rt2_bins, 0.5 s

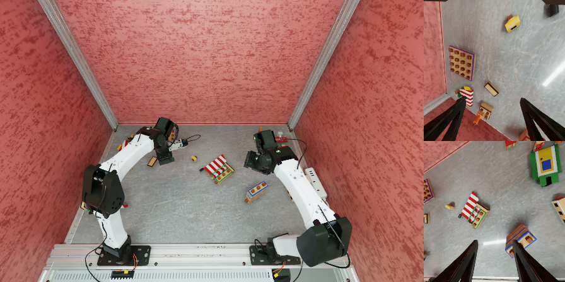R 313 -226 199, 44 10 -89, -25 -94 -23, 57. L 418 176 143, 38 5 -92, -87 -31 -37, 90. Camera -122 -36 893, 63 -1 -77, -1 -100 1

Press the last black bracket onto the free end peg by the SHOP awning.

0 128 128 120 128 129 128 98 139 152 110 163 162 81 1
